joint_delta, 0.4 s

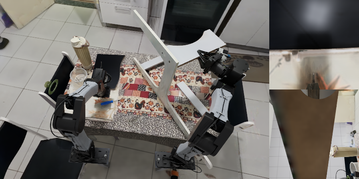R joints -29 92 72 27 -71 98, 435 -289 352, 74 67 3, 0 5 -100, 13. L joints -6 99 59 -33 -1 -3, 358 200 24, 29 0 -96, -3 -100 -1, 3. Camera -103 -14 925, 49 2 -87, 6 -100 1

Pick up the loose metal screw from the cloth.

R500500500500500500487 L500513493513498500497
